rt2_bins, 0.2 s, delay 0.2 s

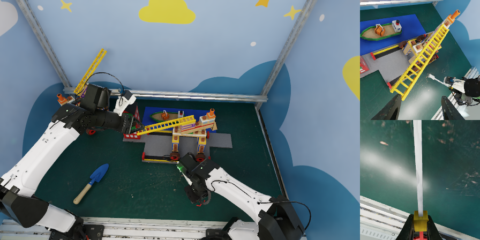R 143 -167 79, 0 0 -100, 52 -86 1, 15. L 324 79 309, 34 -68 -65, -52 -71 47, 54. Camera -115 -76 901, 62 -1 -78, 3 -100 3

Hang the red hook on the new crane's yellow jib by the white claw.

0 131 134 133 127 129 146 255 121 137 124 127 149 147 128
